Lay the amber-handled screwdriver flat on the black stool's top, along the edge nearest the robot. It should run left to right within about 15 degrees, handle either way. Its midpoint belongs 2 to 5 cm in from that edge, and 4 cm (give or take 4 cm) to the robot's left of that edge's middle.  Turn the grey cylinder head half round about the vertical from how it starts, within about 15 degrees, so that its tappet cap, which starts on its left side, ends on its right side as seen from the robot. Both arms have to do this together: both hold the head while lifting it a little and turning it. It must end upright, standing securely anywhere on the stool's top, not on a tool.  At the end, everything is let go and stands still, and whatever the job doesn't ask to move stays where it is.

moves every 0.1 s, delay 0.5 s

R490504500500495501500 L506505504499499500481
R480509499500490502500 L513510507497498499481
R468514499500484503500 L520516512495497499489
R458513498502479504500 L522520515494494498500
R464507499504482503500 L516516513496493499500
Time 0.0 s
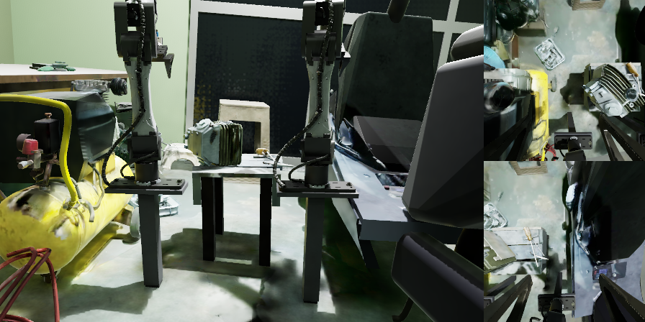C515 R567510558504589545600499493093 L429512565503590544600501492094

R463507499504482504500 L515516513496492499500
R461509500504481504500 L517515514496492499500
R465508500503483504500 L515514513496493499500
R464509500503481505500 L517516514496493499500
R462509500504480505500 L518517514496492499500
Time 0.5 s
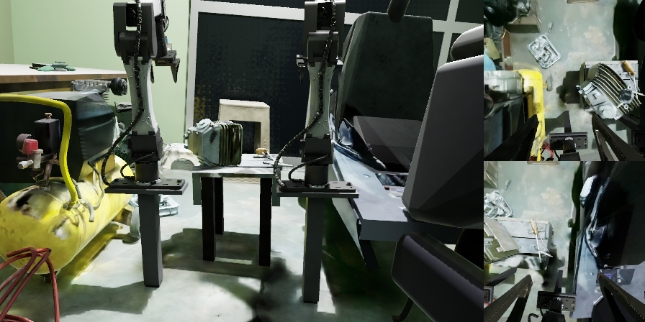C515 R558516558496590543600502507093 L437517568505592539600499490075

R465508499503482505500 L516514512496493500500
R462508498503481505500 L518516513495493499500
R460508500503480506500 L518517514495492499500
R464508499503482505500 L515511513497493499500
R462509498503481506500 L518510515498493499500
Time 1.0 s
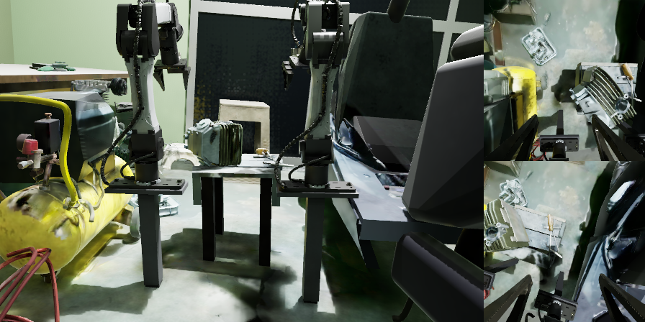C515 R546521557484590541596505528093 L445523572504594534600497495075

R460511499503480506500 L519509517498492499500
R464509498502483505500 L517506515499493500500
R462510499502481506500 L519510515497494499500
R460512500501480506500 L519512515497493499500
R464512499500482505500 L517509514497494499500
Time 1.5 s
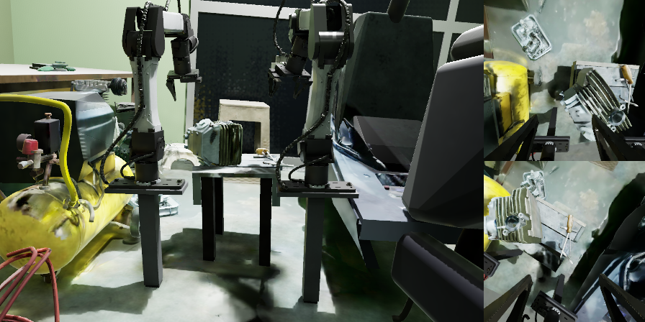C515 R532527557471588536586508550093 L453531576504597525600496500075

R462513498500481506500 L519511514496494499500
R462511498501481506500 L519510513496494499500
R464511497501482506500 L518509512497494499500
R467510497500483505500 L516510508496495499500
R472508498500486505500 L514508507496495499500
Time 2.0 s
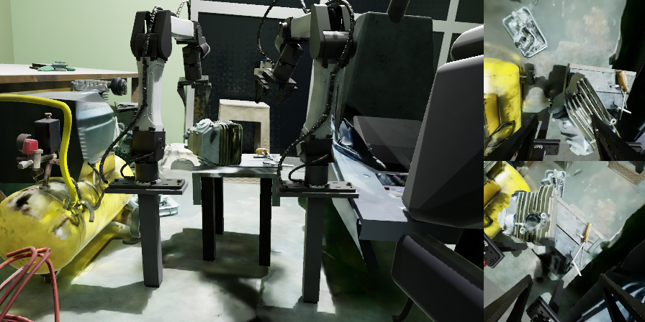C515 R519532556460587530573510568093 L462537582504598520600495505075

R475506497500487505500 L512505507497495499500
R479505497500489505500 L510504505497496499500
R482504496500490504500 L508504502497497500500
R484504495499492504500 L507502500497497500500
R485504495499492503500 L506502500496497500500
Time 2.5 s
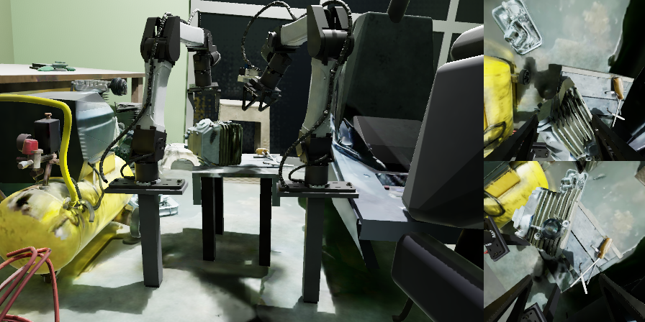C515 R507538556452585521557512581093 L469543587504599516599495510075

R486504495498493503500 L506502500496498500500
R486504495498493503500 L505503499496498500500
R487504495498493503500 L505504498496498500500
R489502495498494503500 L503503497496498500500
R492500495498496503500 L502501497497498500500
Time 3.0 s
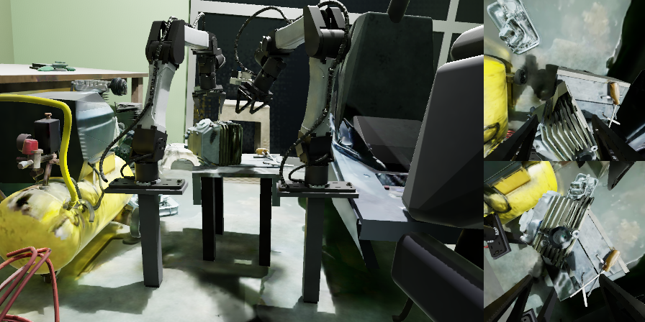C515 R501540557448584517548512587093 L473545590504599515599494513075

R493500495498497503500 L501500496497499500500
R494499495498497503500 L501499496
R494499495498497502500 L501499496
R494499494498497502500 L501499496
R495500494498497502500 L501499496
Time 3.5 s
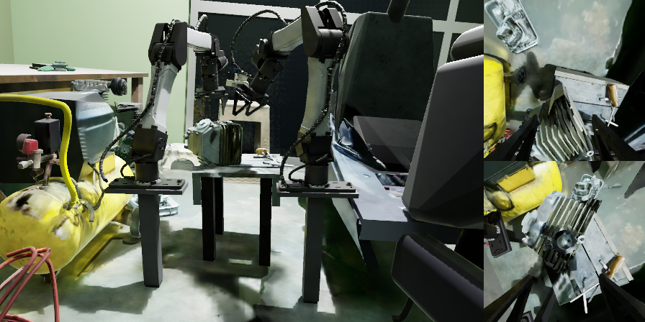C515 R499541557447583515544512589093 L474546591504599514599494514075

R495499495498497502500 L501499496
R495500495498497502500 L500500497
R495500495498497502500 L500500497
R495499495498498502500 L500500497
R495500495498498502500 L500500497
R495500495498498502500 L500500497
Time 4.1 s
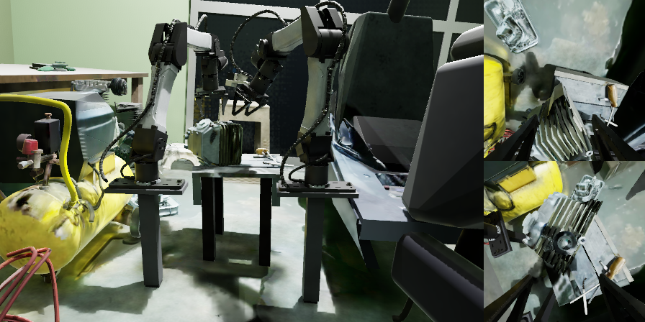C515 R498541557446583514543512589093 L475546591504599514599494514075

R495500495498498502500 L500500497
R496500494497498502500 L500500497
R496500494497498502500 L500500497
R496500495497498502500 L500500497
R497500495498498502500 L500501498
R497500495498498502500
R497500495498498501500
R497501495498498501500
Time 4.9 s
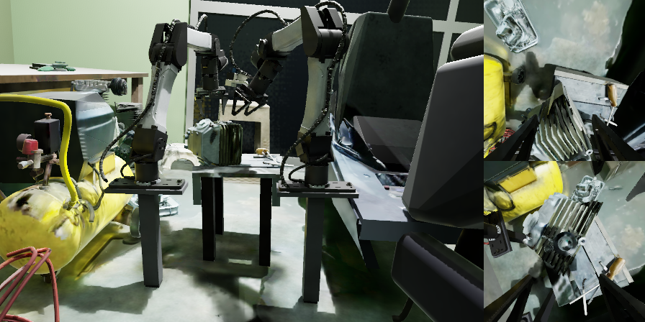C515 R498541557446583514543512590093 L475546591504599514599494514075

R497501495498498501500
R497501496
R498501496
R498501496
R498501496
